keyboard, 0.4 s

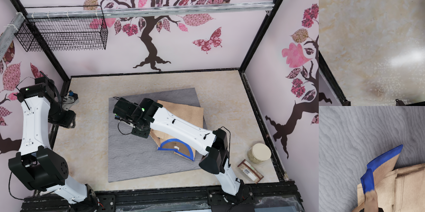R -76 716 362, -6 94 35, 28 -32 90, 12. L -405 716 375, -2 100 8, 96 4 -29, 44. Camera 922, -1 84 54, 100 1 0

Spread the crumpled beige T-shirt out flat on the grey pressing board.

R> d37 r61 w7 i12 q9 l3 x12
